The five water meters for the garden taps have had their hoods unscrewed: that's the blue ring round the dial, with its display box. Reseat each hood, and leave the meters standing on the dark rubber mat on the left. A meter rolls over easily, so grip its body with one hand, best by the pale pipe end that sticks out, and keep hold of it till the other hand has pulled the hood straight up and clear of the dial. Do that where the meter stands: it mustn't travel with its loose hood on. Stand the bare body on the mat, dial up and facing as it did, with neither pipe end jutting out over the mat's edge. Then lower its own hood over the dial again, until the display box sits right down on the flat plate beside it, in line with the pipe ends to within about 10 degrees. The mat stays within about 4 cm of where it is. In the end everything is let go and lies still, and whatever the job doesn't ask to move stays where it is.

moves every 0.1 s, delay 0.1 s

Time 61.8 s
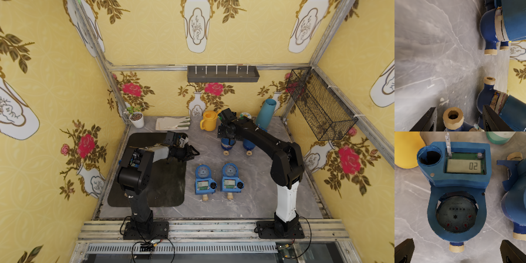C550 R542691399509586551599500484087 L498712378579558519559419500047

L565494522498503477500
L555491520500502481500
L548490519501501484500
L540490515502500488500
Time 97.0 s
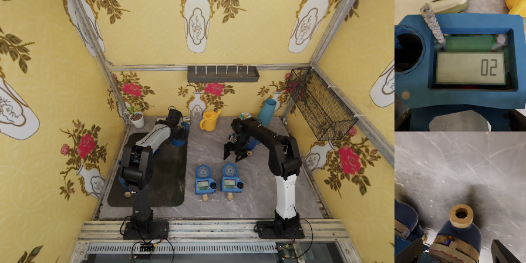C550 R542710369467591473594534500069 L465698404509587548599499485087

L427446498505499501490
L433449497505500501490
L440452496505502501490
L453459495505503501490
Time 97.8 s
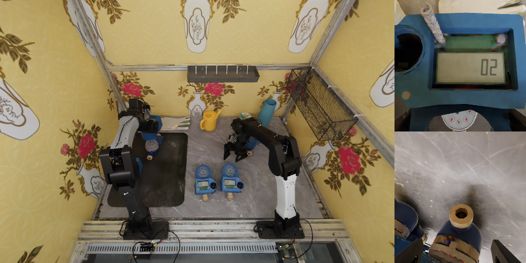C550 R542710369467591473594534500069 L427684404505588548600499490087

L500513498504502500490
L499514499504501500490
L498504502506501501490
L497491507509501501490
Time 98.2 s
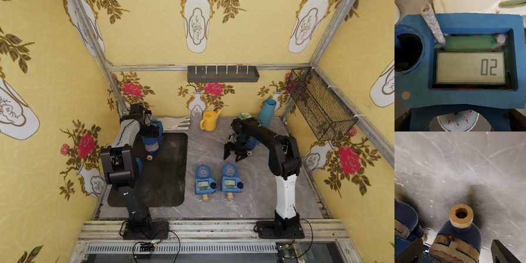C550 R542710369467591473594534500069 L428692402507590544599498489087

L497487507509501501490
L497486505507500501490
L497485503507500501490
L497486502506500501490
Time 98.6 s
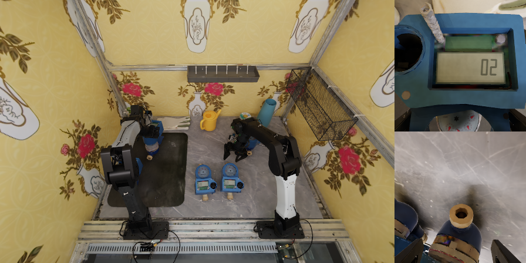C550 R542710369467591473594534500069 L428693403507588546599498488087

L497486502506500501490
L497485501505500501490
L497485501505500501490
L499487501504500501490
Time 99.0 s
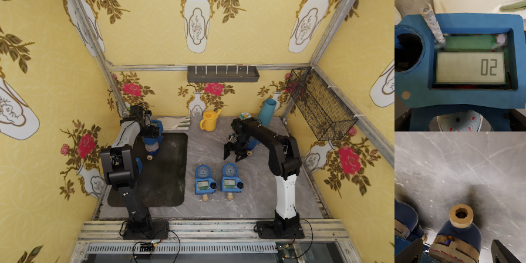C550 R542710369467591473594534500069 L427692404507588548599499488087

L500492501
hold
L501504499
L500504499
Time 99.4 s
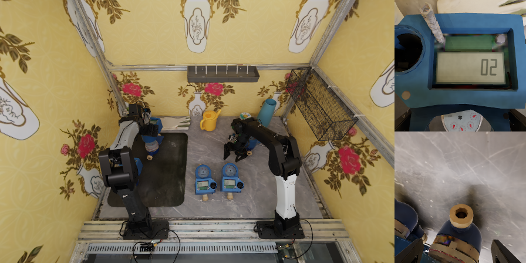C550 R542710369467591473594534500069 L427689404506586551599500488087

L501504499
L500504499
L500504499
L500504499
L501504500
L500504499
L500503499
L500505498
L500506497500498500490
L500508495501497501490
L499506494503495501490
L498498497505494502490
L497488501507494503490
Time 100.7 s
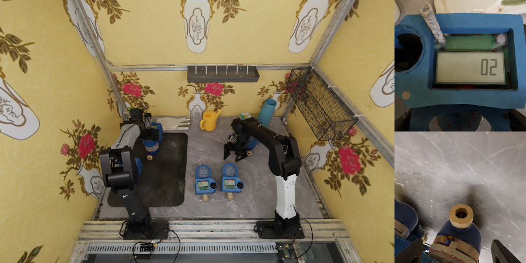C550 R542710369467591473594534500069 L427696400506588547599499489087

L496481506508495503490
L497481507508497502490
L498484506506497502490
L499486504505498501490
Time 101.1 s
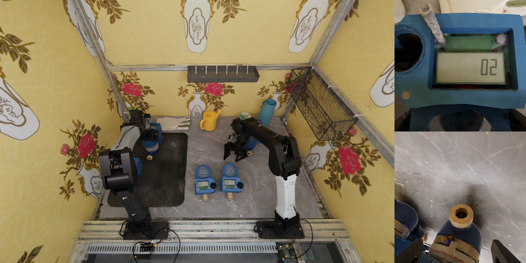C550 R542710369467591473594534500069 L426696400504587549600500492087

L499487504504498501490
L499487504504498501490
L499488503504498502490
L499489503504499501490
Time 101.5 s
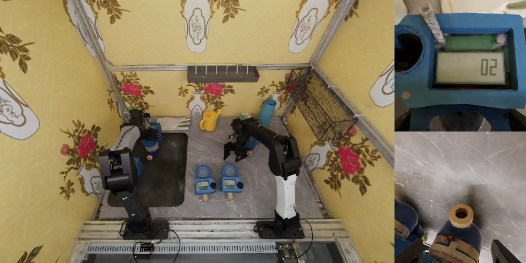C550 R542710369467591473594534500069 L426695400503586551600501493087

L500493503
L500499502
L500503500
L500504500
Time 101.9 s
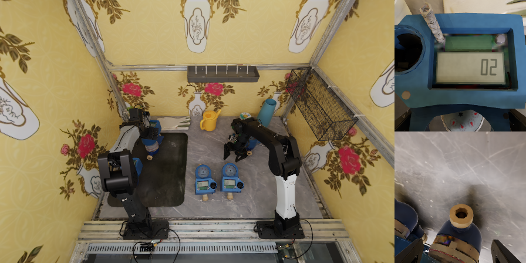C550 R542710369467591473594534500069 L426691401502584554600502494087

L500504500
L500504499
L500503500
L500503500
L500503500
L500503500
L500503500
L500503499
L500503499
L500507499
L500511499
L500514499
L500514499
L500512501
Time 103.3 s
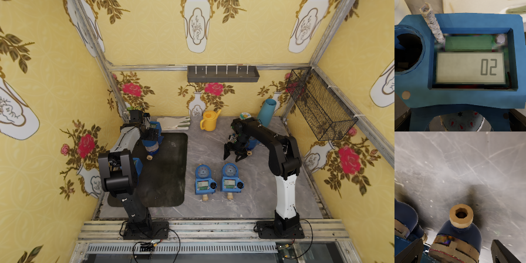C550 R542710370467591473594534500069 L426694400502585553600502494087

L499511502
L499510502
L499511502
L500512501
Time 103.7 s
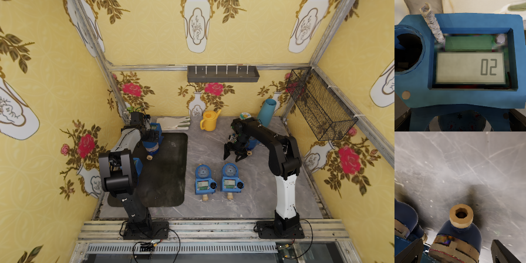C550 R542710370467591473594534500069 L426697400502585553600502494087

L500511501
L500510501
L499509501
L499507501
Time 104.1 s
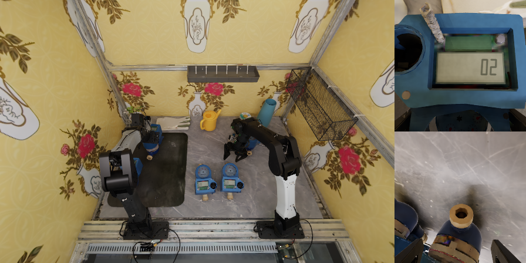C550 R542710370467591473594534500069 L426699400502584554600502494087

L499506501
L500505501
L500505501
L500505500
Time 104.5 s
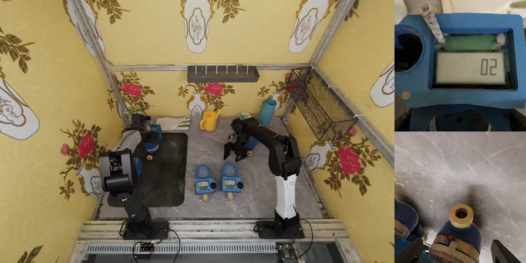C550 R542710370467591473594534500069 L426699400502584554600502494087

L500505500
L500503500
hold
hold
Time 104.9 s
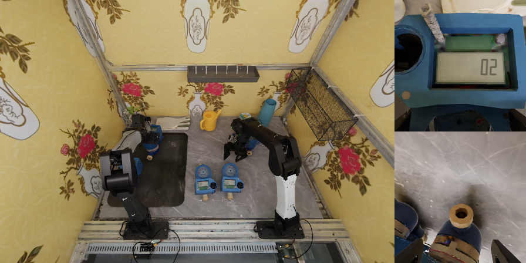C550 R542710370467591473594534500069 L426701400502585553600502494087

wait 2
L502499501
L503499502
L502499502
L502499502
L502499502
L502498502
L502498502
L502498502
L501498502
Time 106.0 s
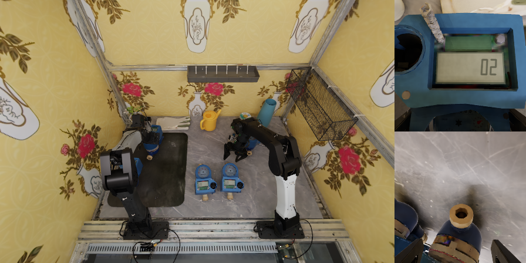C550 R542710370467591473594534500069 L426701400502585553600502494087

L500498502
L499498502
L499498502
L499497502
L499497502
L499497501
L499497501
L499498501
L499498501
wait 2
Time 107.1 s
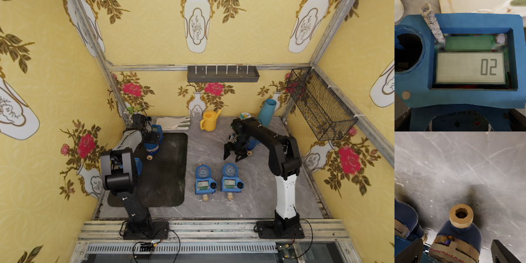C550 R542710370467591473594534500068 L427701401502585553600502494087

L500502499
L500503499499500500490
L500505499
L500506499498500500490
L500508499
L500508499
L500509499497500500490
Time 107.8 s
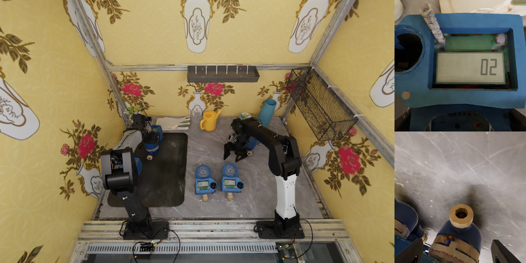C550 R542710370467591473594534500068 L427702401502585553600501494087

L500509499
L500510499
L500510498497500500490
L500509499
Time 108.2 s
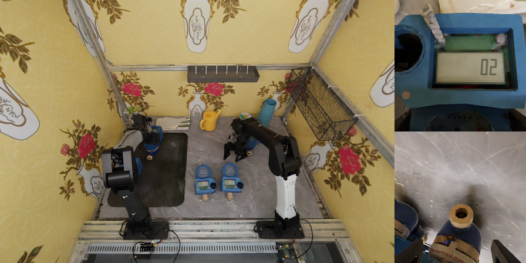C550 R542710370467591473594534500068 L427704401502586551600501494087

L500509500
L500507500
L500505500
L500503500
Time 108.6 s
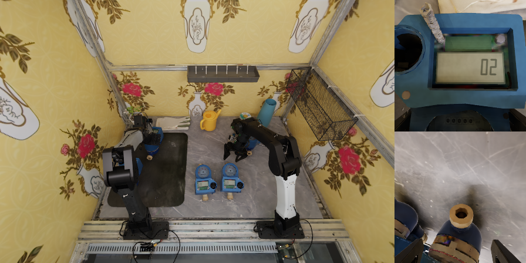C550 R542710370467591473594534500068 L427706401503587550600501494087

L500502500
L500503499
L500503499
L500503499
L500503499
L500502499
L500502499
L500502499
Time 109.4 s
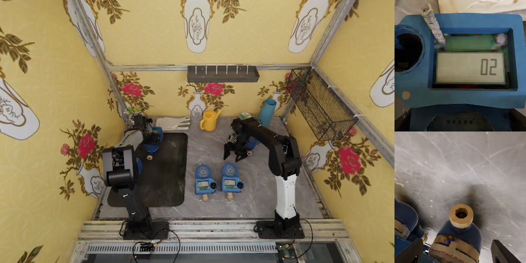C550 R542710370467591473594534500068 L427706401502587550600501494087

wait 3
L500502499
L499504499
L499504499
L499506499
L499506499500501500514
L499506499
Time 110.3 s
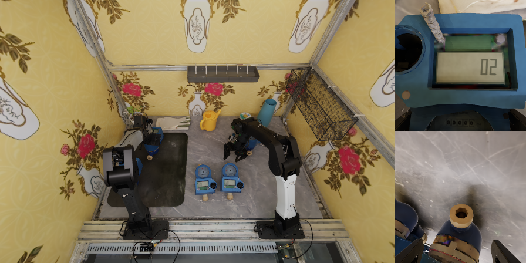C550 R542710370467591473594534500068 L427706401502587550600501494087

L499505499
L499507496
L500509493
L500509492497500500500
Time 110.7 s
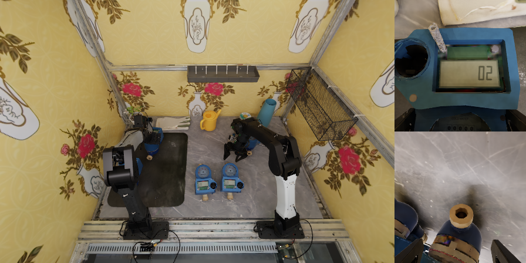C550 R542710370467591473594534500068 L427705403502585553600501493088

L501505492497500499500
L500500493497500499500
L500490495
L501483495
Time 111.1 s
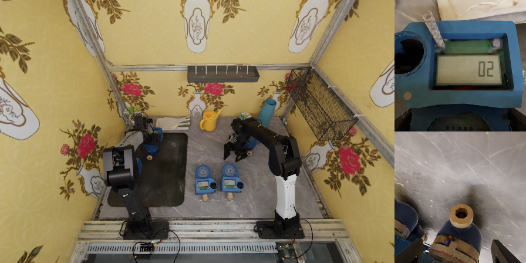C550 R542710370467591473594534500068 L427707402503586552600501493088

L500471495
L500461496
L500452495
L500447492
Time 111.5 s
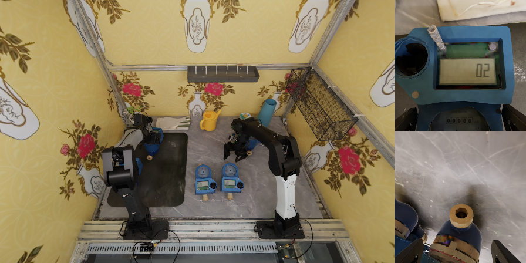C550 R542710370467591473594534500068 L427703402503587550600501493088

L500446490
L500450489
L500464488
L500477489
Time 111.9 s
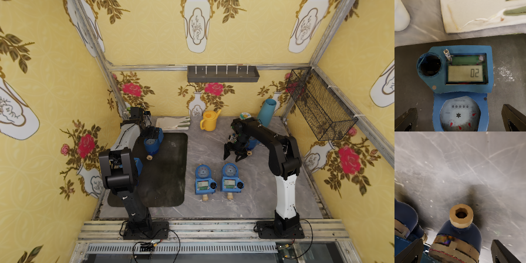C550 R542710370467591473594534500068 L427691402503586551600501493088

L500485490
L500486492
L499484494
L499484496
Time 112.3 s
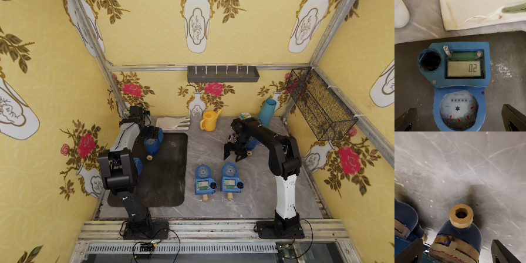C550 R542710370467591473594534500068 L427690400503587549600501493088

L499484497
L499486498
L500492499
hold
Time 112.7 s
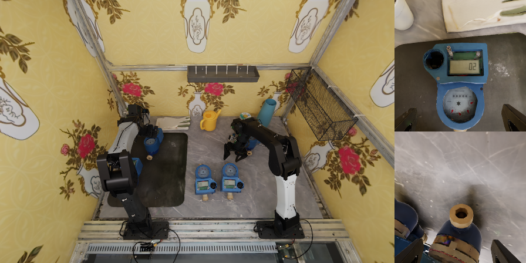C550 R542710370467591473594534500068 L427686399503586551600501493088

L501503500
L501504500
L500503501
L500503501
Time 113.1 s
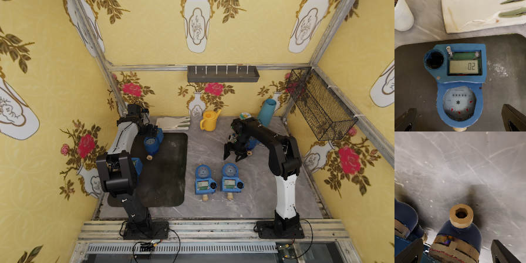C550 R542710370467591473594534500068 L427685399503586551600501493088

L500503501
L500503501
L500503501
L500503501
L500503501
L509502494499504501500
L517502488500507502500
L539501473500515505500
L557497459501522506500
L570489453503528508500
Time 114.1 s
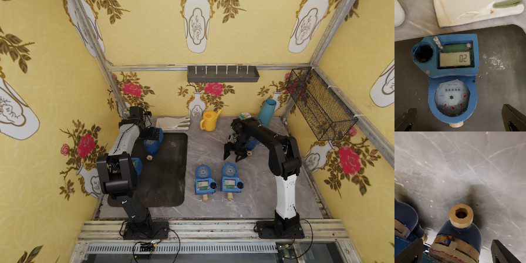C550 R542710370467591473594534500068 L433688394506588548599502485088

L568485453505529509500
L564489453504528509500
L561496451502527510500
L560500450501526510500
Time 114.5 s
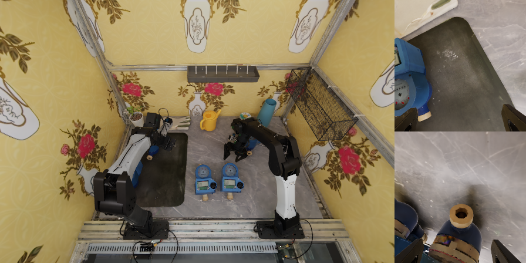C550 R542710370467591473594534500068 L458683380517585549588508454088

L559501448501526511500
L557500448501525511500
L555500449501524511500
L553500450501524511500
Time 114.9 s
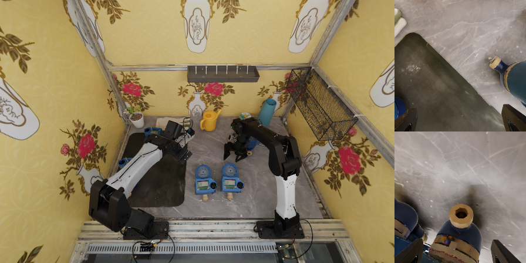C550 R542710370467591473594534500068 L481681364526586544568516429088

L552500451501523511500
L552496454502523510500
L554494457503523510500
L554496460503522510500
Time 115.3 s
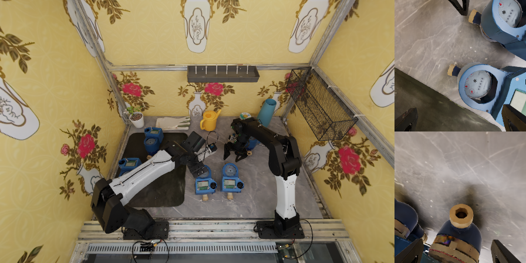C550 R542710370467591473594534500068 L499681349531588536546520413088

L553499459503522511500
L547500462503520510500
L543499465503519510500
L534501473503516509500
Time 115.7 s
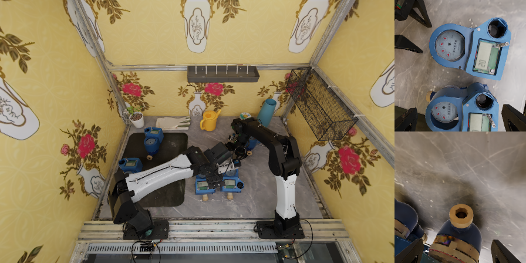C550 R542710370467591473594534500068 L522678334535590528516524404088

L528503478503513509500
L515513489502509508500
L507520497502505508500
L500522502502502507500
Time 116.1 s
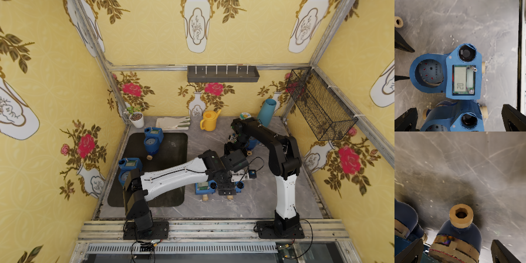C550 R542710370467591473594534500068 L533679327534591524500525403088

L499520504501501506500
L498516503502500505500
L498513503502500504500
L497511502501499504500
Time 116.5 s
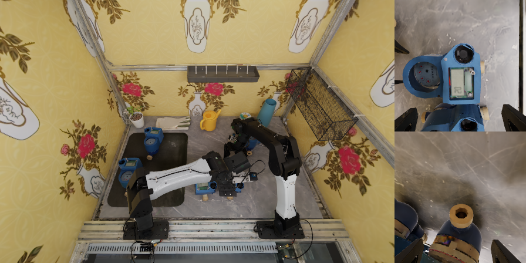C550 R542710370467591473594534500068 L534682327532592523497525403088

L497510502501499504500
L496510502501499504500
L496510502501499504500
L496508501501499503500
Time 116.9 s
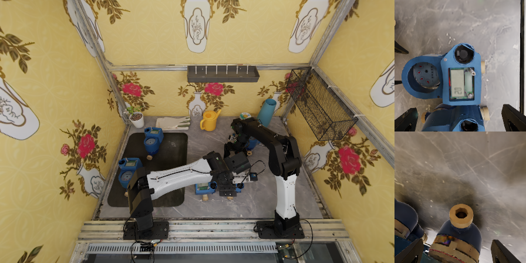C550 R542710370467591473594534500068 L534683327531592523497526403088

L497506501
L498504500
hold
hold
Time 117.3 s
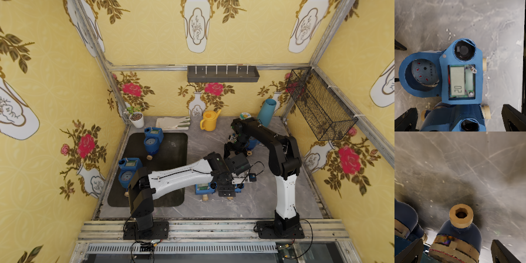C550 R542710370467591473594534500068 L533685327528593524497526404088

hold
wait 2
L501502500
L501504500
L502511502500500501500
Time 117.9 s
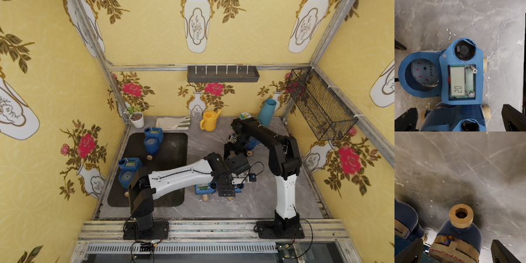C550 R542710370467591473594534500068 L533685328528593525497526404088

L503517503501499502500
L504520504
L505521505
L505516505
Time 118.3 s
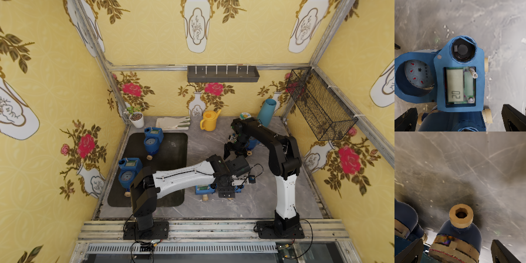C550 R542710370467591473594534500068 L533691328526593525497527404088

L507511505
R499505500 L507510505
R499509500 L506511505
R498514500500501500500 L505512505
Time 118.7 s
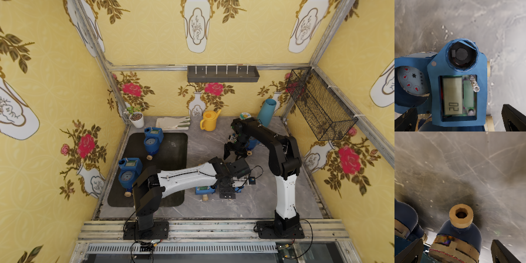C550 R542710370467591474594534500068 L534695329526593525497527404088

R497518499 L504511505
R496518499 L504509505
R494517499 L503508505
R493516499 L502507505
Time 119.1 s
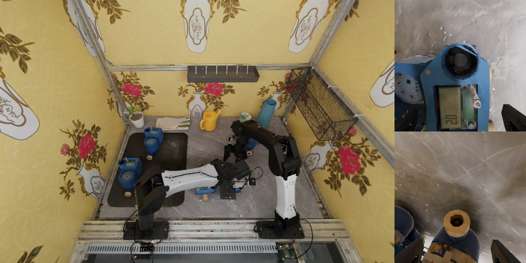C550 R542714369467591474594534500068 L536699329526593525497527404088

R492516498 L501506505
R493516498 L500503504
R493517497 L500502504
R494516497 L500501503
